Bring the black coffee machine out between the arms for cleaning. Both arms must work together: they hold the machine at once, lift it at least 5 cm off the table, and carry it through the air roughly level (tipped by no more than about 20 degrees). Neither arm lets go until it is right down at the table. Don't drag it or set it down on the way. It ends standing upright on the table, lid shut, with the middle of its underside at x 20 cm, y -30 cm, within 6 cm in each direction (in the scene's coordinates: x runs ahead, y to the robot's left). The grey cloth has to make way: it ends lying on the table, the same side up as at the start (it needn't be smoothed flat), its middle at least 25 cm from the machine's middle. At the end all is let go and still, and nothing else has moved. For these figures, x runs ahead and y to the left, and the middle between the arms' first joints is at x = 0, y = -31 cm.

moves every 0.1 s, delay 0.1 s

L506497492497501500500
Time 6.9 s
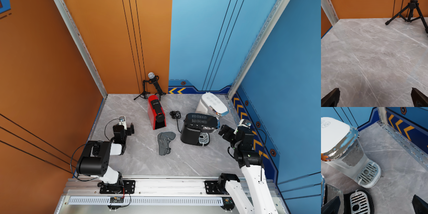C551 R602671347523552582587527458095 L434705379488540591599507510095

L512493485495502500500
L520487475492503499500
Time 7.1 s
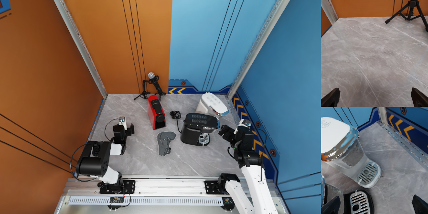C551 R602671347523552582587527458095 L435705379489541590599507509095

L524485468490502499500
L520493466488501499500
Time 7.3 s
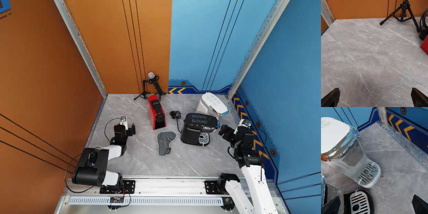C551 R602671347523552582587527458095 L439701376493542591600507505095

L518500464485500500500
L517500463483500500500
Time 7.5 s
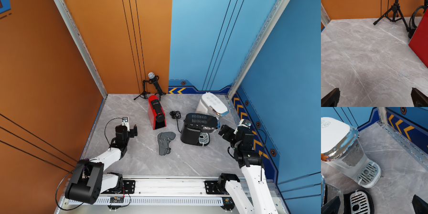C551 R602671347523552582587527458095 L443698371495545589600506502095

L517495466485500500500
L518491466486499500500
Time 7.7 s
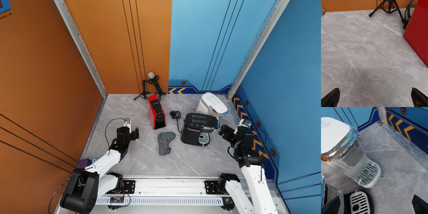C551 R602671347523552582587527458095 L448697365498551586600506499095

L517492464485499501500
L516494465485499501500
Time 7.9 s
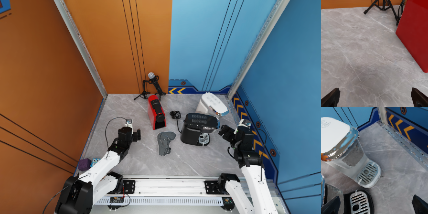C551 R602671347523552582587527458095 L452695361500556583600505497095

L516494465486498501500
L518494465486497501500
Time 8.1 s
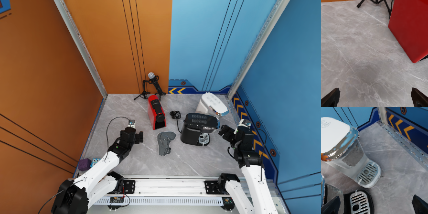C551 R602671347523552582587527458095 L457693356502561579600504494095

L518494467487497502500
L519494470488497502500
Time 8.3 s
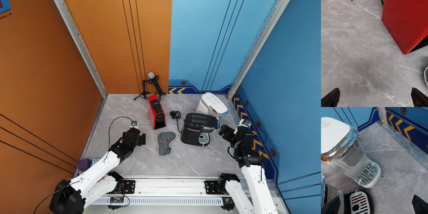C551 R602671347523552582587527458095 L463692350505567574599503490095

L520497472488496502500
L519499474488497502500
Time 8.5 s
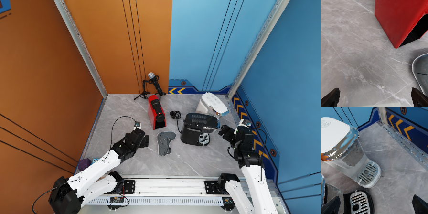C551 R602671347523552582587527458095 L467691347506570571599503489095

L522499477489496502500
L524499479490496501500
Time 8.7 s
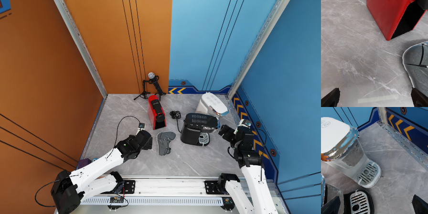C551 R602671347523552582587527458095 L474691342506576565599502487095

L525499482492497501500
L526499483492497501500
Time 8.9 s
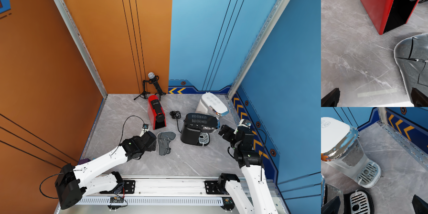C551 R602671347523552582587527458095 L478692340507579561599502486095

L528499484492497501500
L528499486493497501500
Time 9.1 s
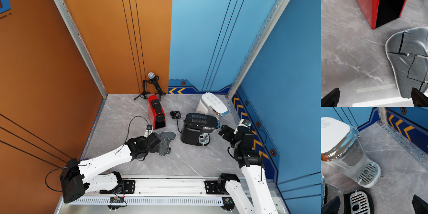C551 R602671347523552582587527458095 L484692337507582557599501485095

L526501488493498501500
L522503489494498501500
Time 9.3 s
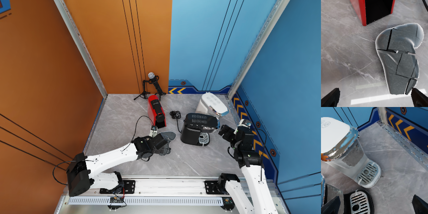C551 R602671347523552582587527458095 L490693335507584554599501485095

L520503491494498500500
L517502491495499500500
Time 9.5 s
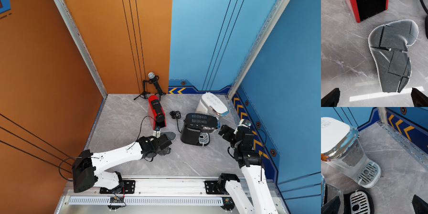C551 R602671347523552582587527458095 L495694333507586551599501485095

L512500493496499500500
L510501495
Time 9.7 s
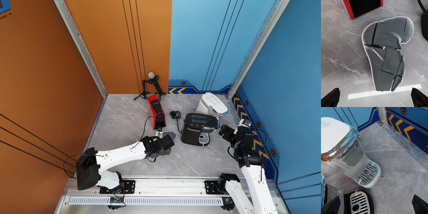C551 R602671347523552582587527458095 L497694333508586550599500485095

L507501498
L506502499
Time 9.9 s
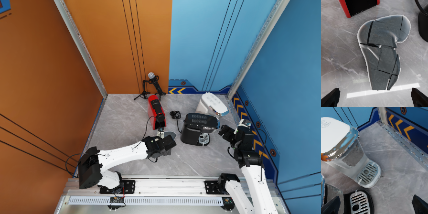C551 R602671347523552582587527458095 L499695332508587549599499486095

L507502500
L508501500
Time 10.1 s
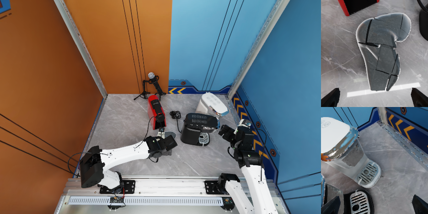C551 R602671347523552582587527458095 L500696332507587548599500486095

L510500501
L508498501
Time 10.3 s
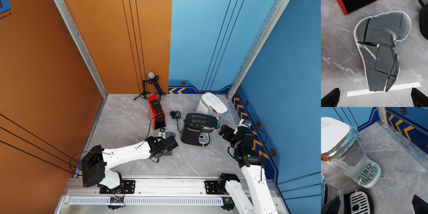C551 R602671347523552582587527458095 L501697332506588548599501486095

L506497501
L504496501
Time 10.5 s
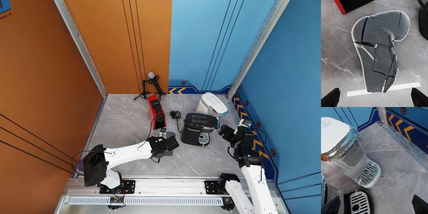C551 R602671347523552582587527458095 L502697332506588547599500486095

L502496501
L502496501
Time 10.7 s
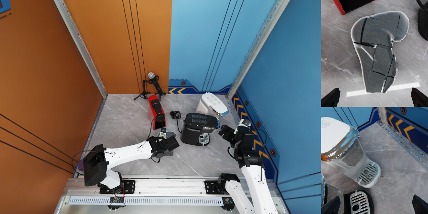C551 R602671347523552582587527458095 L502697332507588548599500486095

L502496501
L502496500
L502496500
L502496500
L502496501
L502496501
L501497500
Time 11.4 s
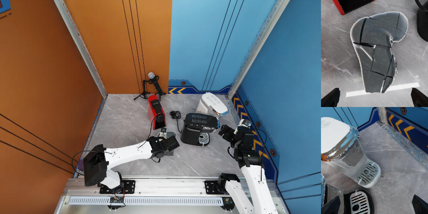C551 R602671347523552582587527458095 L502697332507588548599500486095

L500498500
L499498500
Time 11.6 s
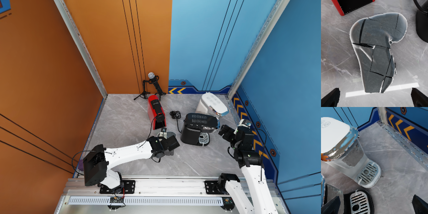C551 R602671347523552582587527458095 L503697332508587548599499486095

L499498500
L499498500
L499498500
L499498500
L499498500
L499498500
L498499500
L497500500
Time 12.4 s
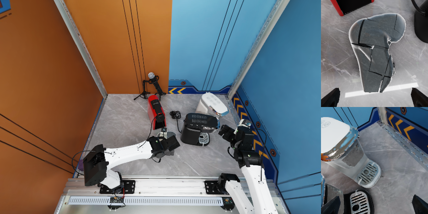C551 R602671347523552582587527458095 L503696332508587548599499486095

L497500501
L498500501
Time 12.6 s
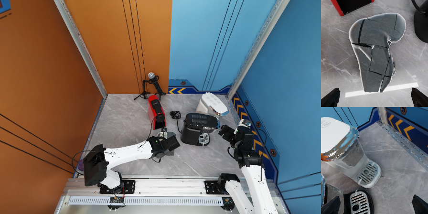C551 R602671347523552582587527458095 L503696332508587548599499486095

L498500501
L498509507
L498518513500498502500
L499527519
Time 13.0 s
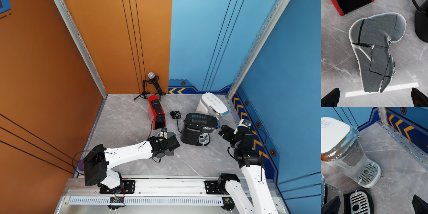C551 R602671347523552582587527458095 L504697333507587548599499486095

L498535522500498501500
L498536521
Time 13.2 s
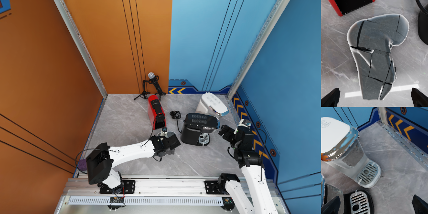C551 R602671347523552582587527458095 L503701335506588548599500488095

L501533520
L504531519
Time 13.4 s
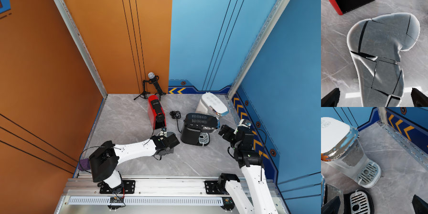C551 R602671347523552582587527458095 L502708339503588548599502490095

L505531518
L497528513500500499500
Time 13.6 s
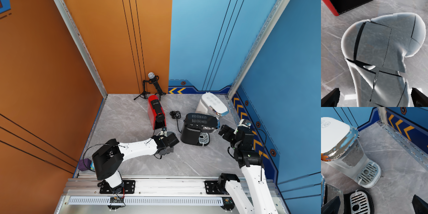C551 R602671347523552582587527458095 L503711341504588548599501490095

L489525509500498499500
L475517500500493499500
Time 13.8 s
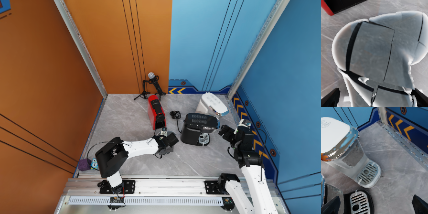C551 R602671347523552582587527458095 L503715343503588548600501491095

L465511494500490499500
L457504490501487499500
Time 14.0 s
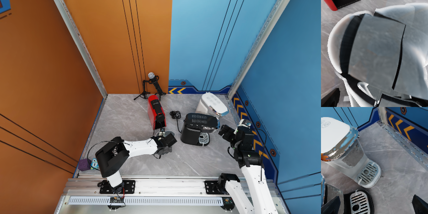C551 R602671347523552582587527458095 L499718343501588547600502493095

L454496490502486498500
L450496492502486499500
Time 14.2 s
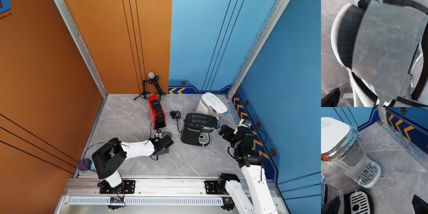C551 R602671347523552582587527458095 L494719341500588547600501499095

L447498493501486500500
L460500495501490501500
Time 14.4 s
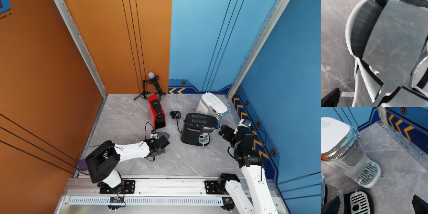C551 R602671347523552582587527458095 L485718340497588548600499508095

L460501496501492502500
L457501497500494502500
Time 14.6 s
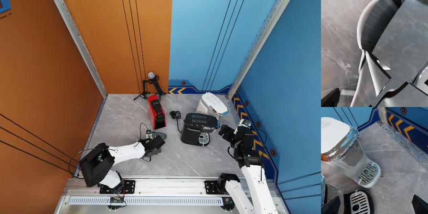C551 R602671347523552582587527458095 L481718340495588548599499511095

L453501497500495502500
L452500500500496501500
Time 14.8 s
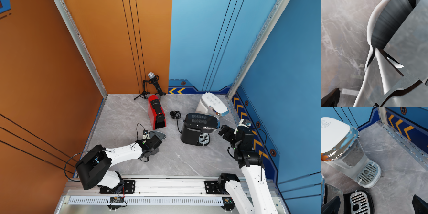C551 R602671347523552582587527458095 L475718340493588548599499516095

L454502499
L458504498499501501500
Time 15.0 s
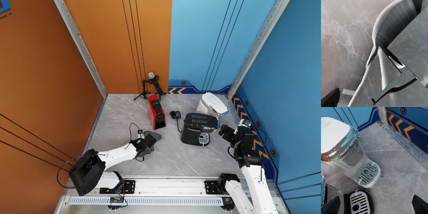C551 R602671347523552582587527458095 L465717341490587548598500521095

L460503499499502501500
L461502500500503500500
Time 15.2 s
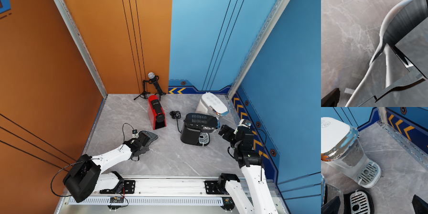C551 R602671347523552582587527458095 L459717341489587547597500523095

L463502501
L463503501500504500500
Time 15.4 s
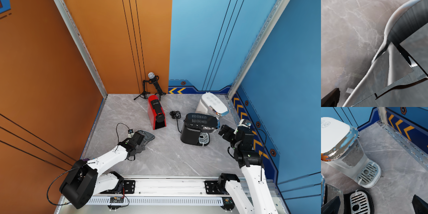C551 R602671347523552582587527458095 L452717341487587547597500526095

L464503502500504500500
L466503502500504499500
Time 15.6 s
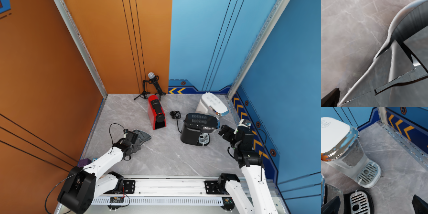C551 R602671347523552582587527458095 L443717342486588546596501528095

L469503502500505499500
L474502502501506499500
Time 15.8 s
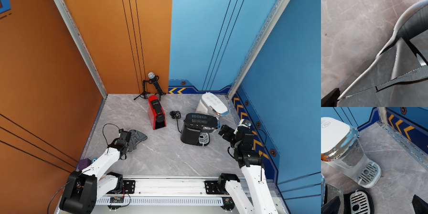C551 R602671347523552582587527458095 L438717342485588545595501530095

L478502502501507499500
L482502502502507499500
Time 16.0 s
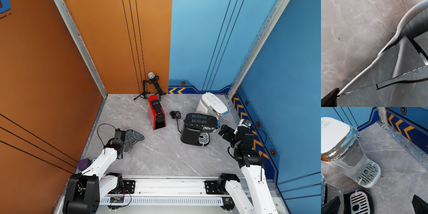C551 R602671347523552582587527458095 L431717342485588544595501530095

L489502503502507499500
L492501503503506499500
